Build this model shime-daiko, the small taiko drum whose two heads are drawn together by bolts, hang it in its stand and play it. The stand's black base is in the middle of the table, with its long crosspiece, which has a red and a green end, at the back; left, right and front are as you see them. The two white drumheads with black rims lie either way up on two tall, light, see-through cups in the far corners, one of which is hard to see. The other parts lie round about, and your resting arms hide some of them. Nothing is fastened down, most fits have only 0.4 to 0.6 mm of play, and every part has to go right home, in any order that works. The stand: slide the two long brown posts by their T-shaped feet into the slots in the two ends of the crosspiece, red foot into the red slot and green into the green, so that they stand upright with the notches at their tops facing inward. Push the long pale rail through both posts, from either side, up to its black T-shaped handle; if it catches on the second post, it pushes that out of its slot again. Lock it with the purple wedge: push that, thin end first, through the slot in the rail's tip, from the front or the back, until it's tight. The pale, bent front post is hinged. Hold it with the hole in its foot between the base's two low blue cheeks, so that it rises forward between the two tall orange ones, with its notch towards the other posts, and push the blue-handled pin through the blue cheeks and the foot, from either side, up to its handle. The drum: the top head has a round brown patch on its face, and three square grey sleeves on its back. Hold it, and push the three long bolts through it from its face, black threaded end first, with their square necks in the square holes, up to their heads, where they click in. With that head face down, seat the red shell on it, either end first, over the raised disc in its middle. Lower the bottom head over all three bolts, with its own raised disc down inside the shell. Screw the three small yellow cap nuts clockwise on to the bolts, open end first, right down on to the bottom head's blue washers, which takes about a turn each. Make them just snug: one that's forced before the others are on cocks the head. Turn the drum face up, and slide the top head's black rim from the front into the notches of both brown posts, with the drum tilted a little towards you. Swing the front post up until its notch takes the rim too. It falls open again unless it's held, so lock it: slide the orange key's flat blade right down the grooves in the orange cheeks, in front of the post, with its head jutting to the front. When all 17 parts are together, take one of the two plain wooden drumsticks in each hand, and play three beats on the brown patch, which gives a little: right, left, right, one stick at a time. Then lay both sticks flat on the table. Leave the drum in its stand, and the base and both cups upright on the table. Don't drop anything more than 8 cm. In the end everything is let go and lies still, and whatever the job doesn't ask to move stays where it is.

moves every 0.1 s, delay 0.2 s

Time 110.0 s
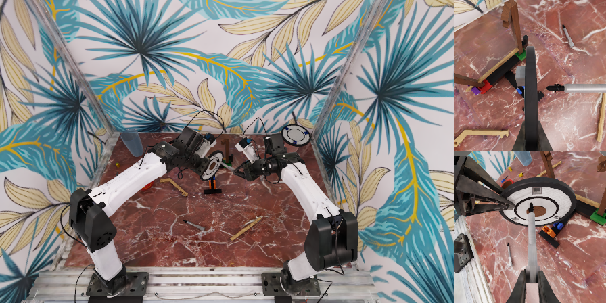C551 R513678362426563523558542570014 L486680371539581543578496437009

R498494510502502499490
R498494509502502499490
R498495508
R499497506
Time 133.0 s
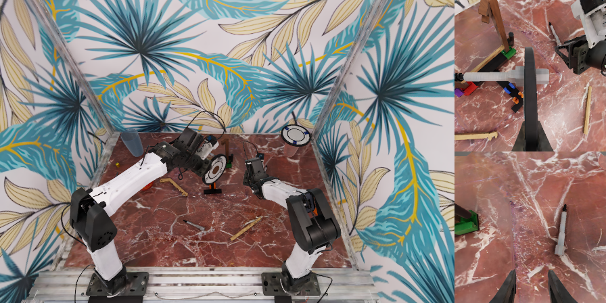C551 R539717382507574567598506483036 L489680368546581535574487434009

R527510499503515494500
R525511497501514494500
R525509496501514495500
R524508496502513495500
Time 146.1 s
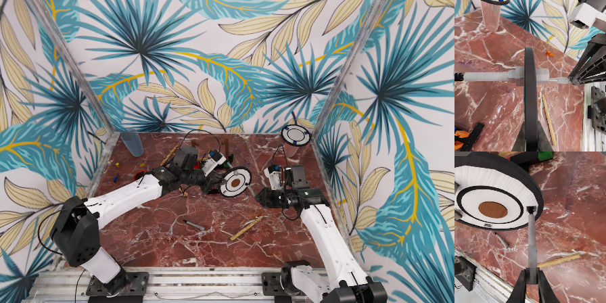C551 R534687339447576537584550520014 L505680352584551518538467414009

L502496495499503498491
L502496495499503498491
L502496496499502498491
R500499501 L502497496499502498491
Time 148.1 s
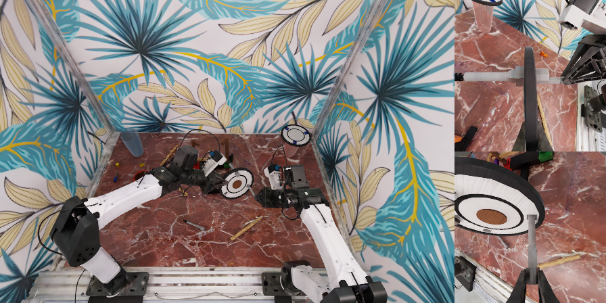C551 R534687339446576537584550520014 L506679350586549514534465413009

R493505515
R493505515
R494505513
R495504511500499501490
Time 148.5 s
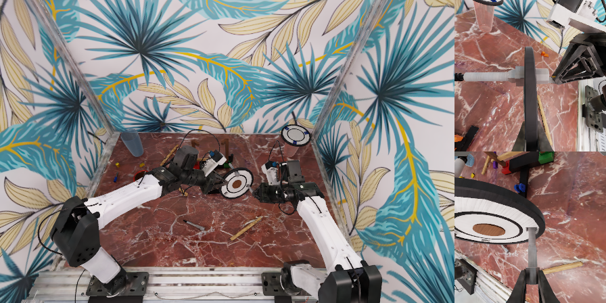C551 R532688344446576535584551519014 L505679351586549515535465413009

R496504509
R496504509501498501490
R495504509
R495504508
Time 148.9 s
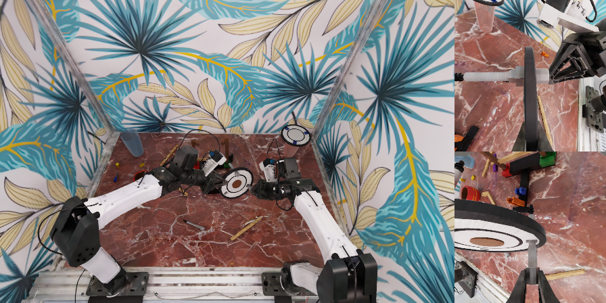C551 R531690348445576535583552519014 L505679351586549515535465413009

R495504508501498500490
R495503508 L500499498
R496503506
R496503506 L501499497
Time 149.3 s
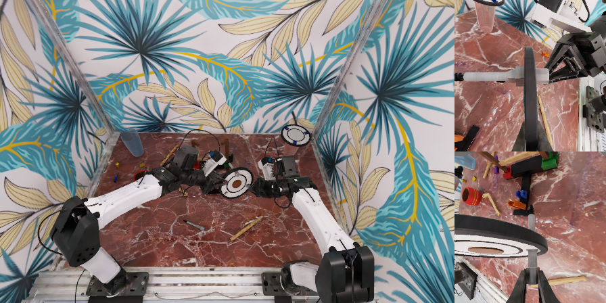C551 R530691350444575535583552520014 L505679351585550516536466413009

R496504507501499501490 L501499497
R496504509 L501498496
R495504511502498501490 L502498496
R497503509 L503497496
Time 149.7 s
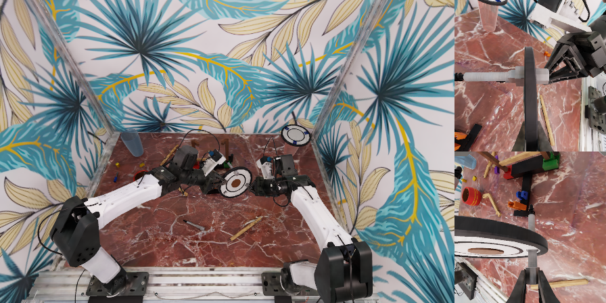C551 R529691351443575534582553521014 L505679352585550517537466414009

R498502506 L502497496
R499501503 L502498497
R499501503 L502498497
R500501503 L502498497
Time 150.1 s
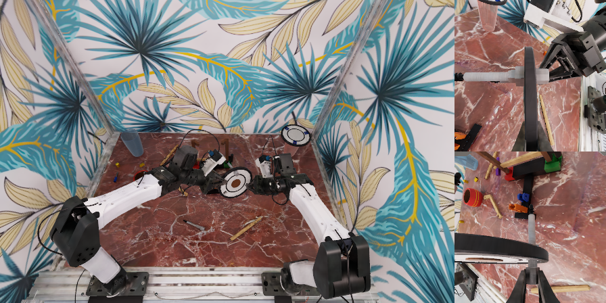C551 R528692353442574534581554522014 L505679352585550516537466414009

R500501503 L502498497
R500501503 L502498497
R500501502 L502498497
R500501502 L502498497
R500500502 L502498498
R500500502 L502498498
R500500502 L502498498
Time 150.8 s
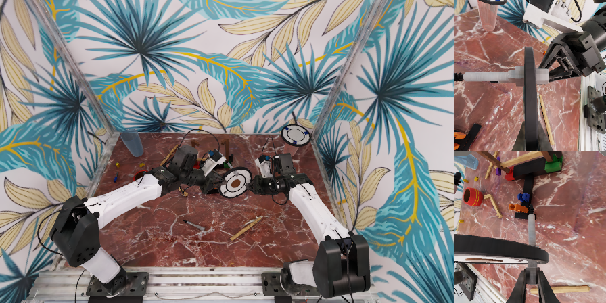C551 R528692353442574534581554523014 L505679352585550516537466414009

L502498498
L502498498
L502498498
L502498498
L502498498
L502498498
L501498498
L501498498
L502498498
L501498498
L501498498
L501498498
L501499498
R499501502500501498490 L501498498
R498502504 L501499498
R498502504 L501499498
R499501503 L501498498
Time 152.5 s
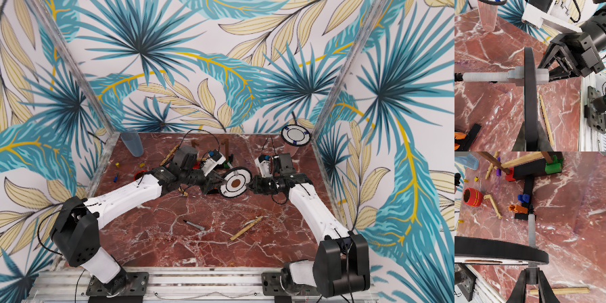C551 R528692354442574534582553523014 L505679352585550516537466414009

R499501502 L502498498
R499501502 L502498498
L502498498
L501498498
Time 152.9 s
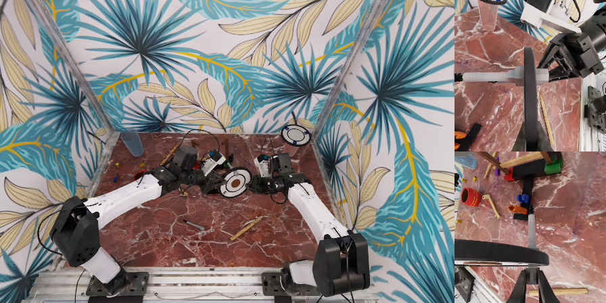C551 R527693354443575534582552523014 L505679352585550516537466414009

L501498498
L501498498
L501498498
L501498499
R500500501498501499490 L501498499
R499499501496502499490 L501498499
R500499500497502499490 L501498499
R500500499497501500490 L501499499
hold
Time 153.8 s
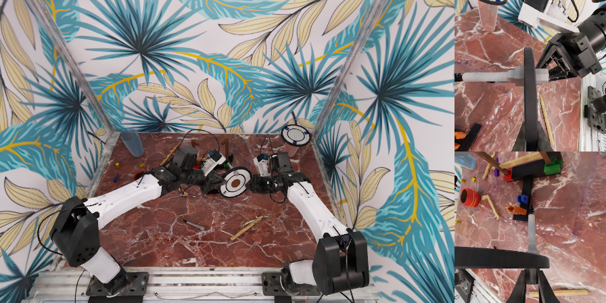C551 R527693355444575534583551523014 L505679352585550516537466414009

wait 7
R503498495498503500516
R506496491498505500516
R506497491499505500514
R506498492499504500500
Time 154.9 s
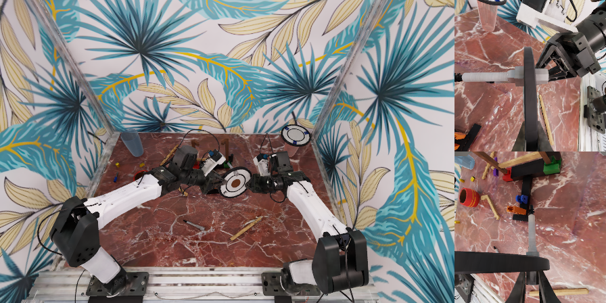C551 R527692355444576534583551522022 L505679351585550516536466413009

R509497484498502500500 L499502500
R513495476497501500500 L498504500
R516491468 L498504501
R518490464 L497506504500498503491
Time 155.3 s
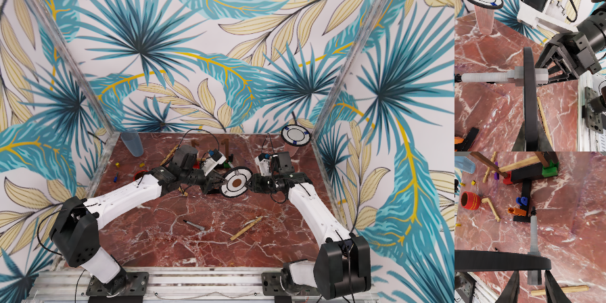C551 R528690354445575536584551520029 L506678351587548514534465412009

R512497469496499500500 L494507509500495504491
R506506472493498500500 L492508513501493504491
R493513462494493499508 L479508520498489507491
R484515451497488498508 L468507523494486510491
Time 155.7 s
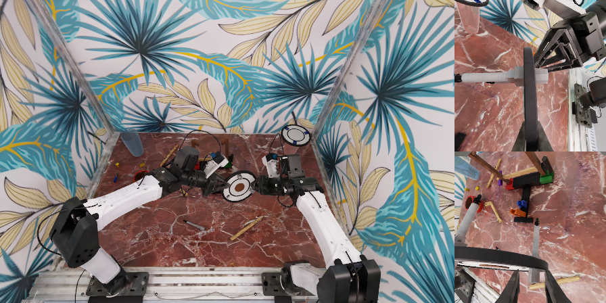C551 R533683351447573543585549521029 L508677346588546507527462412009

R483513448498487497500 L465505522493485510491
R481512450501486496500 L462501522491484510491
R482515453502486495500 L461499518490485511491
R485519457500489495500 L465501517491486511491
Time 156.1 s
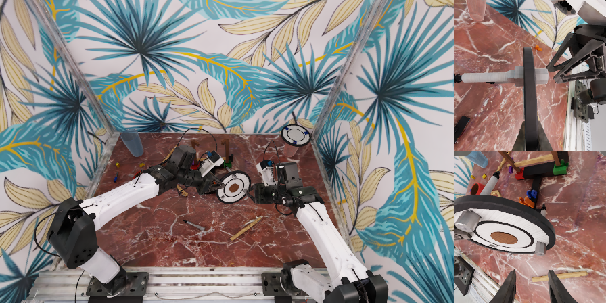C551 R527683342443572541582547532036 L502678347585552508534457416009

R484523461502489494500 L462504516489486511491
R481526466504489494500 L459507514487486512491
R484527471502491494500 L463508513488487512491
R484531479503491494500 L461507513488487512491
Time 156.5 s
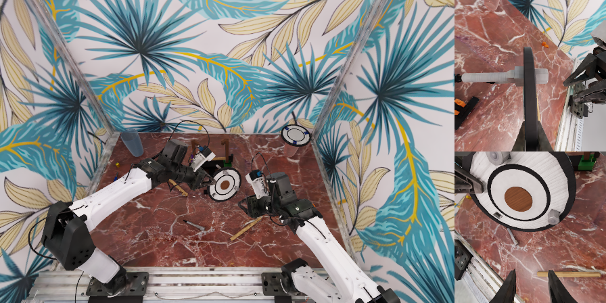C551 R519685331440570538577540549036 L493676349581558508543451424009

R482533487505491494500 L460509511486487513491
R484533489504492494500 L462511511487488512491
R482536491505490493500 L461515513486488513491
R480536494508489494500 L460520514484488514491
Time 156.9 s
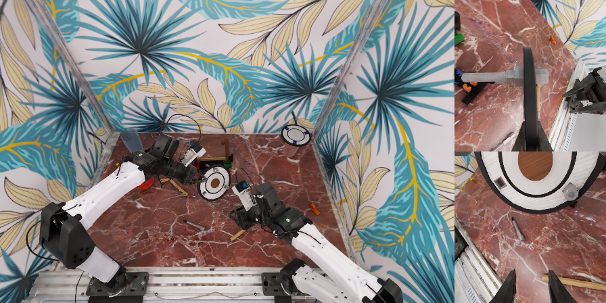C551 R511692326437570535571533562036 L484674351577563508552446434009

R483534494507490494500 L464523514484489514491
R482536495508489494500 L463527516483489515491
R480534497510488494500 L462530516481490515491
R483531496509489495500 L465529515483491515491
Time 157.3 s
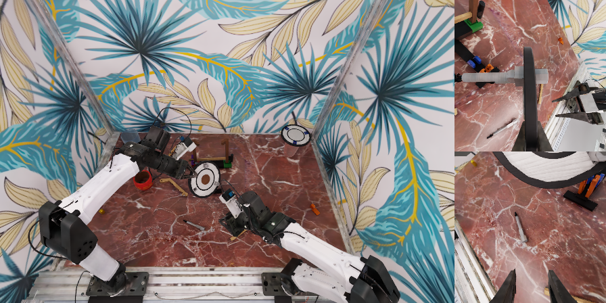C551 R503701325437570533565524572036 L476673354573568507560442445009

R483533495509488494500 L463530515483490515491
R484530497509488495500 L464530512483491515491
R484530496509488495500 L464529512483491515491
R493524495506491495500 L469528509487493514491
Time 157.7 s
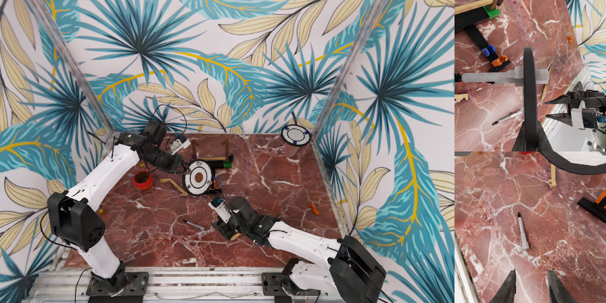C551 R494709325435569533556514582036 L470675359568573503567439457009

R495520495505493496500 L475527503489495513491
R497518495504493496500 L479525500492497512491
R497522493502493495500 L481523502494497512491
R500522492501494494500 L481523503494497511491
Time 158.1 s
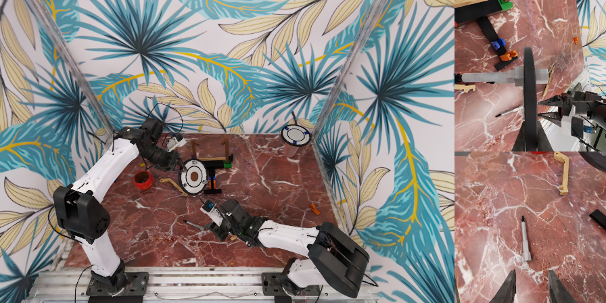C551 R488714326433567533548506587036 L466677361566575500570438465009

R501519492501495495500 L482523504495497511491
R502517492501495495500 L482523504495497511491
R503517492500496495500 L483522504496497511491
R503518492500496495500 L486515502497497509491
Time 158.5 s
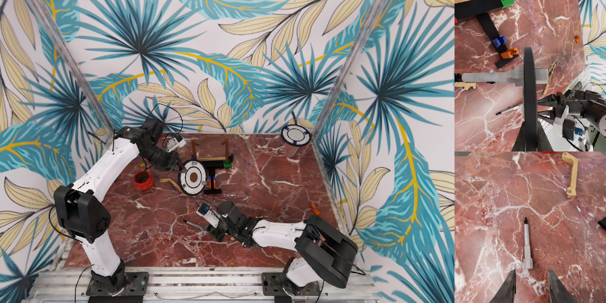C551 R485717326432566532544501590036 L465678361565576498571439466009

R504518492499496495500 L491508501499498506491
R506516492499497495500 L495503500500499503491
R508514492498498495500
R509512491497499495500
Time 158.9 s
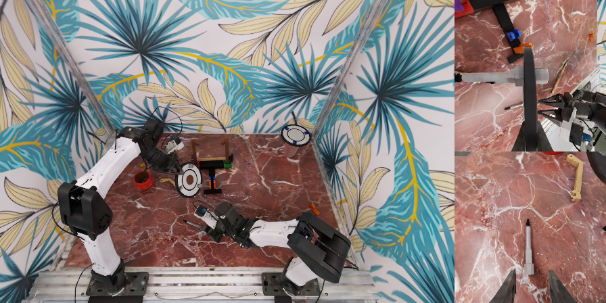C551 R483719326432566532541498591036 L462683362559581497576443469009

R510513491496499495500
R510513491496499495500
R510513491496499495500
R510513491496499495500
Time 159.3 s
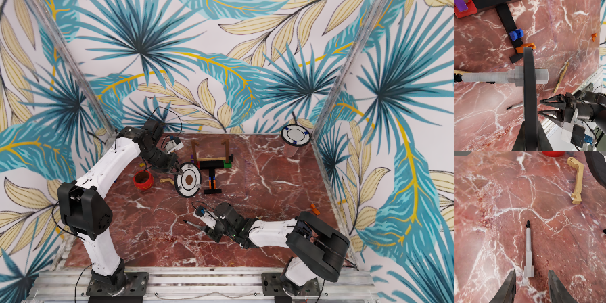C551 R483719327431565532540497592036 L461683362558582497577444469009

R510512491496499495500
R507509493497499496500
R504504496
R501500498
hold
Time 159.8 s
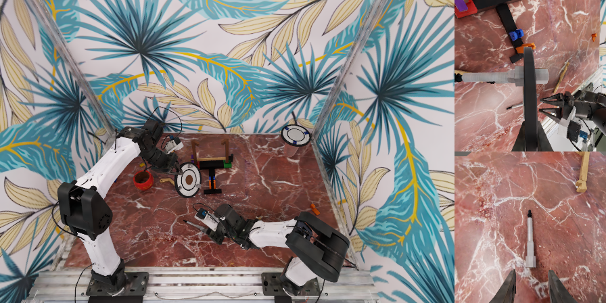C551 R485722325434569530540498592036 L461683362558582497577444470009

R499498499
R499498499
R498497500
R498497500
R498497501
R498497501
